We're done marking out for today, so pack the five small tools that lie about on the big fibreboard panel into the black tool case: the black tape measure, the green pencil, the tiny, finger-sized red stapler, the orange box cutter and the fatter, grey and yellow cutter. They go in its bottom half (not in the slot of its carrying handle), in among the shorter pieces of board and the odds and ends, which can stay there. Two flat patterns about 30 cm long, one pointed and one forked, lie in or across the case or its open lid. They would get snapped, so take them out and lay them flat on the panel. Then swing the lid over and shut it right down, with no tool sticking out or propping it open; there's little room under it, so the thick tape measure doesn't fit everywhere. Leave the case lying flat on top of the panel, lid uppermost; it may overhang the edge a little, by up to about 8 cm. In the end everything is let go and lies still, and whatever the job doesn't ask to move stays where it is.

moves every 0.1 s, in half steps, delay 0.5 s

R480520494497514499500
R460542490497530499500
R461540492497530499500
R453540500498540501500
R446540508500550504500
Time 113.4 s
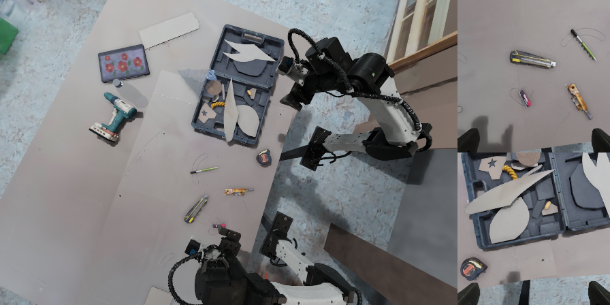C585 R547653321459588523546499589094 L484653197459589521545500589094

R454534506501542502500
R452542505499546503500
R448544507502552504500
R458536505502542504500
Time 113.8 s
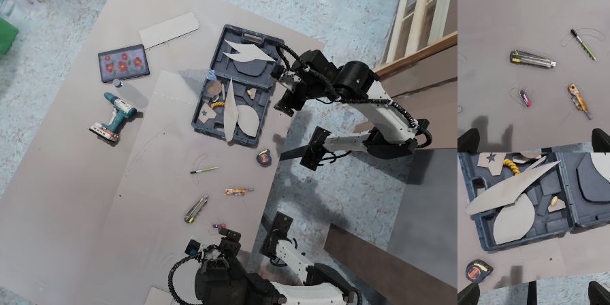C585 R542660318463590524554500584094 L484653197459589521545500589094

R453544504499546503500
R451546503500552504500
R459536502502542504500
R455544499501544502500
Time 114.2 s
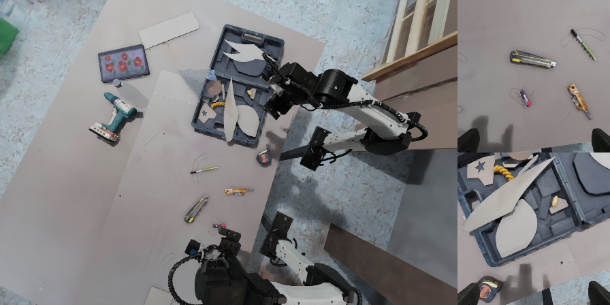C585 R535666316468591527566501575094 L484653197459589521545500589094

R453546500501550502500
R461536501501540502500
R453536500502544504500
R447530501503548507500
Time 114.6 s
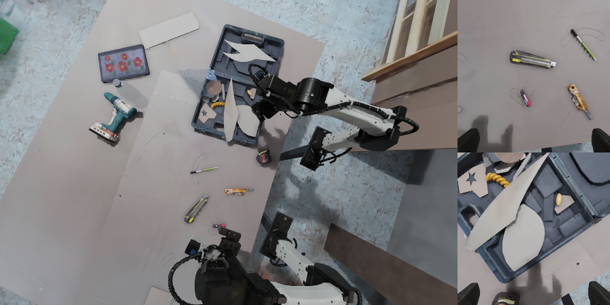C585 R527674314475592531580502560094 L484653197459589521545500589094

R453518500504540509500
R450530497503542507500
R450536497503548505500
R455526499504540505500
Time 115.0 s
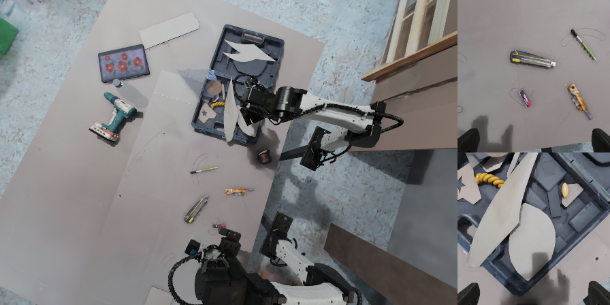C585 R521683313483593532590501544094 L484653197459589521545500589094

R458532496504540503500
R465526497504538503500
R463526497504538503500
R479520497504528500500
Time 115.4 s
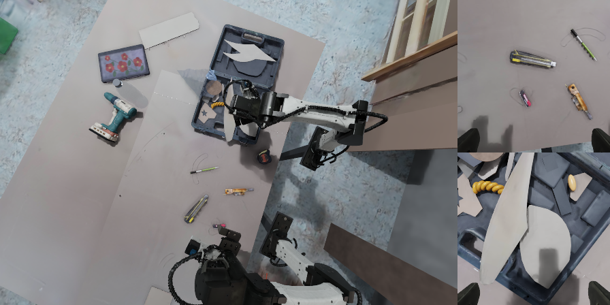C585 R514688312487593533596503529094 L484653197459589521545500589094

R486518498504526498500
R488514499505522497500
R486514498505522497500
R494516496504518494500
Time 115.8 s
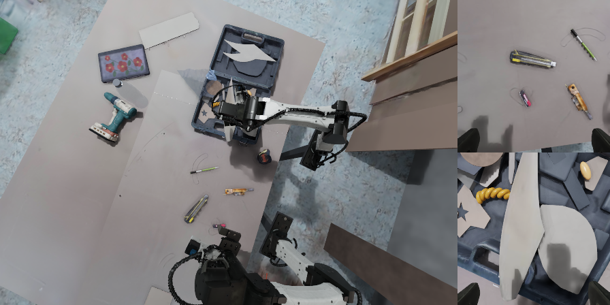C585 R505695311491594534599506510094 L484653197459589521545500589094

R498514496505516491500
R501512497505516491500
R505512496505514491500
R507516497504514489500
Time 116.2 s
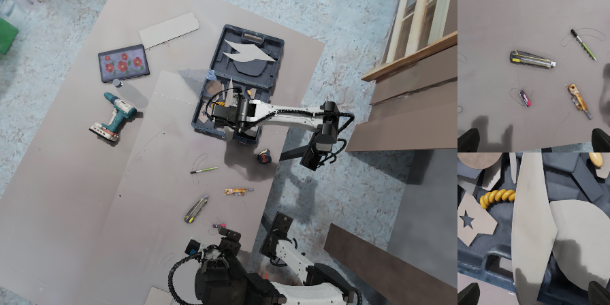C585 R501697310492594534600509500094 L484653197459589521545500589094

R512512497504512489500
R513508498506508488500
R517504499505506487500
R517502499505504487500
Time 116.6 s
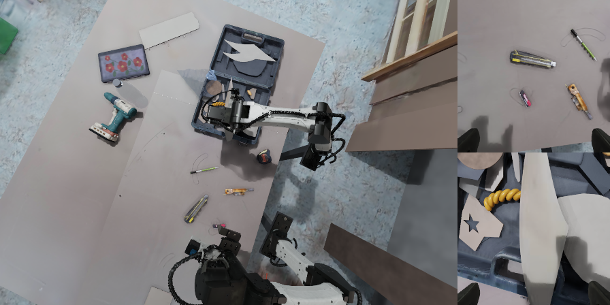C585 R498700310492594533599511493094 L484653197459589521545500589094

R519504498505502487500
R521504499505502487500
R520504500506502488500
R513502500505502491500
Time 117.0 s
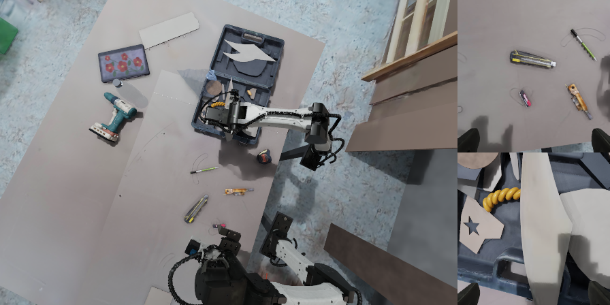C585 R497701310493594533599511489094 L484653197459589521545500589094

R508500503
R504498503
hold
hold
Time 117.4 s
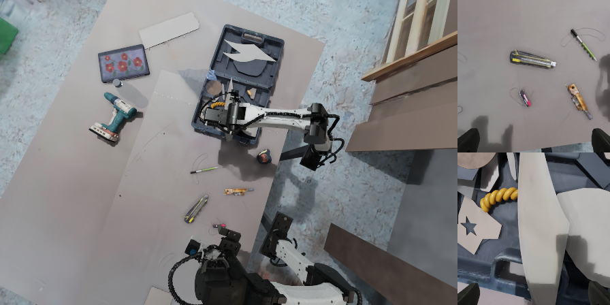C585 R498701309496594534599508489094 L484653197459589521545500589094

hold
hold
R500528509
R501552515498498501500
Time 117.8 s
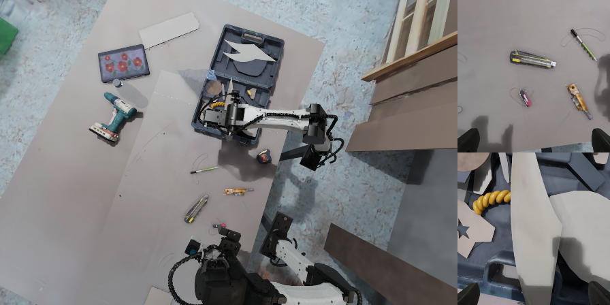C585 R499701310499593536599506488094 L484653197459589521545500589094

R501568521
R493554519
R486544522498496505500
R486542522498496505500
R492546521
R496546520
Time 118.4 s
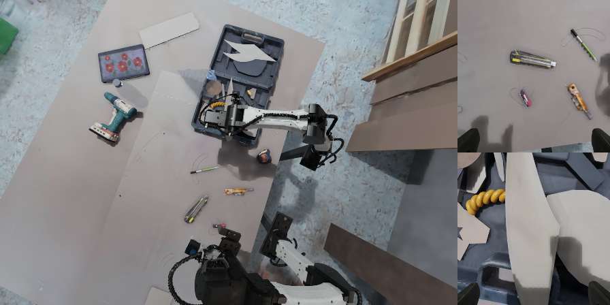C585 R501707309502593536599503488094 L484653197459589521545500589094

R495540518
R495536518
R494534516497496504500
R494536516
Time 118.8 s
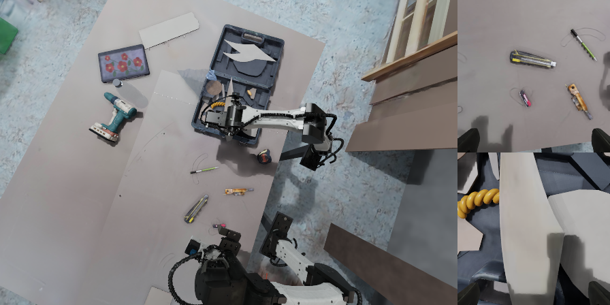C585 R500711311500593536599504488094 L484653197459589521545500589094

R496536515
R497530512
R499524512
R498518510
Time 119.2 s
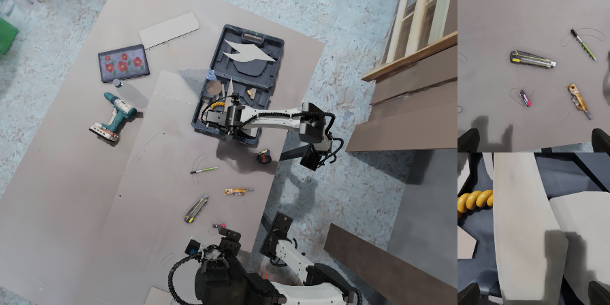C585 R500715312500593536599504488094 L484653197459589521545500589094

R500518509
R500518509
R500518509
R499514507
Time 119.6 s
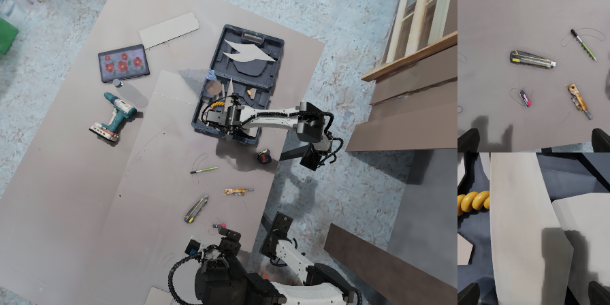C585 R500717313500593536599505488094 L484653197459589521545500589094

R496508502
R496506497
R497504495
R500504496
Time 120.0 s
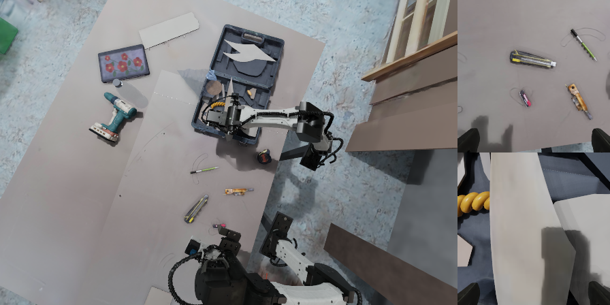C585 R500718314500593536599505489094 L484653197459589521545500589094

R503502496
hold
hold
hold
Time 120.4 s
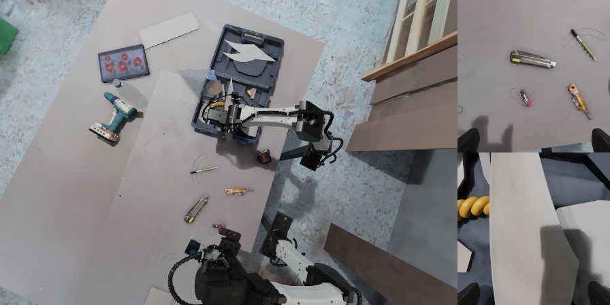C585 R499719315498593535599505490094 L484653197459589521545500589094

hold
R500498500500500500495
R500498500500500500495
R500498500500500500492
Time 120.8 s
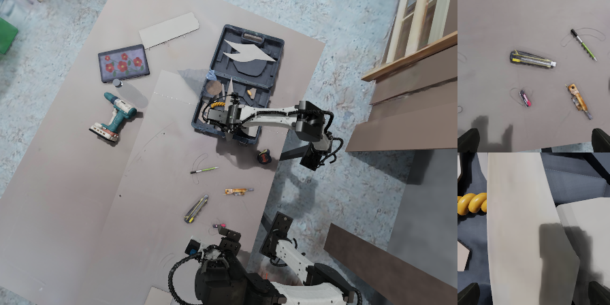C585 R500719314499594535599505490094 L484653197459589521545500589094

R500498500500500500492
R500498500500500500492
R500498500500500500492
R500498500500500500492
R500498500500500500492
R500498500500500500492
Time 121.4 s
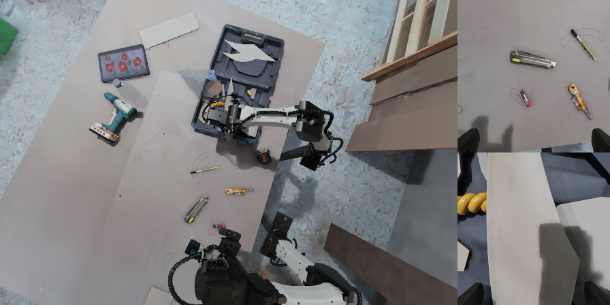C585 R500719314499594535599505490084 L484653197459589521545500589094

R500498500500500500492
R500498500500500500492
R500498500500500500492
R500498500500500500495
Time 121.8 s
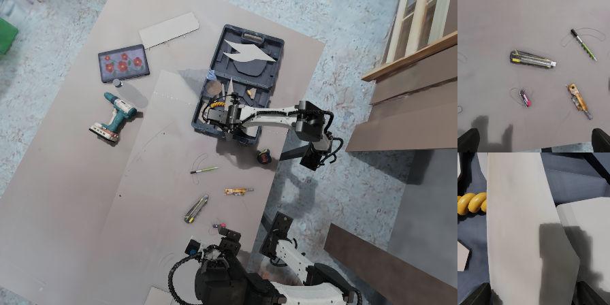C585 R500719314499594535599505490072 L484653197459589521545500589094

R500498500500500500495
R500498500500500500506
hold
hold
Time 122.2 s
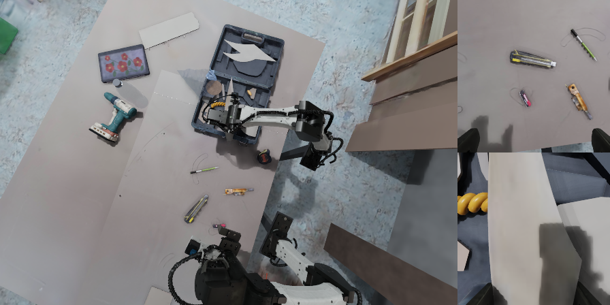C585 R500719314499594535599505490067 L484653197459589521545500589094

hold
R501456497500498500500
R503414492500496500500
R509394467500482500500
R517390443500470500500
R530414419501458497500
R528436400499450498500
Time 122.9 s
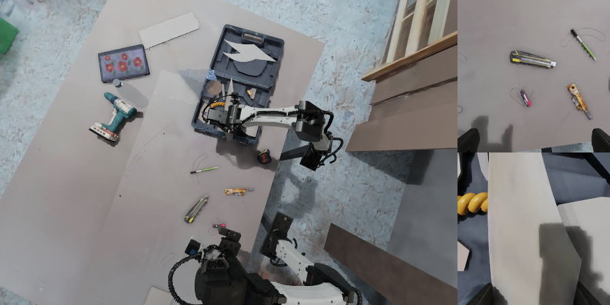C585 R500719314499594534599505490067 L484653197459589521545500589094

R527464421499460498500
R527482425501460497500
R524486424500458500500
R514480436500464504500
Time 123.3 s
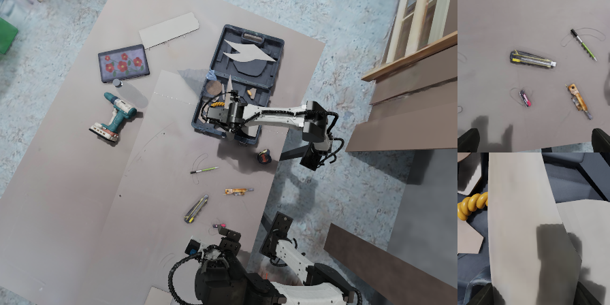C585 R500707310496594534600505499067 L484653197459589521545500589094

R502474426501460511500
R499474423500458513500
R500478436499464512500
R501478427499460512500
